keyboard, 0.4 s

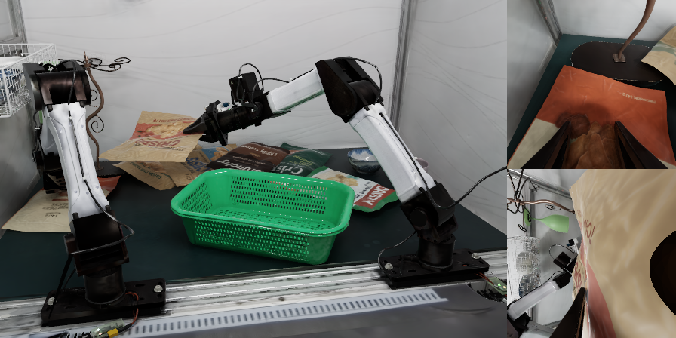R -168 334 1137, -94 32 7, 33 92 23, 12. L -490 470 1114, -19 59 78, 97 -2 25, 56. Camera 507, 0 36 93, 100 0 0

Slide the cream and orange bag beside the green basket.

R> d42 r8 s17 e2 l1 x3 L> a1 f16 x1
